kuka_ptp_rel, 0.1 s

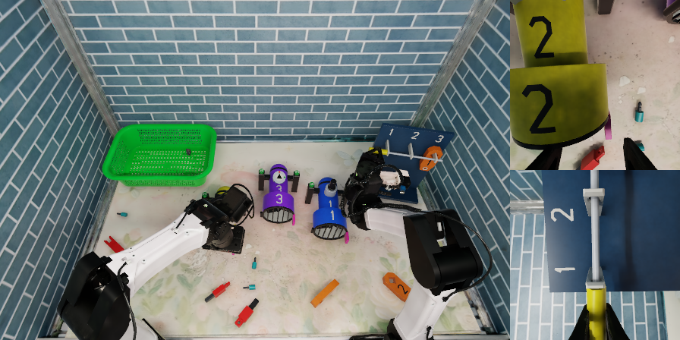R joints 10 105 53 53 43 89, 498 -327 214, 85 -53 0, 0 0 -100, 15. L joints -38 88 66 -54 -7 -29, 259 123 106, 26 -5 -97, -15 -99 1, 55. Camera -106 45 886, 63 0 -78, -1 -100 0

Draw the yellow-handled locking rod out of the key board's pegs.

R: PTP_REL {A1 1.05, A2 0.37, A3 0.29, A4 0.11, A5 1.02, A6 -0.02}
R: GRIP(0.0)
L: PTP_REL {A1 0.44, A2 -0.94, A3 -0.61, A4 -0.25, A5 -0.14, A6 -0.24}
L: GRIP(55.6)
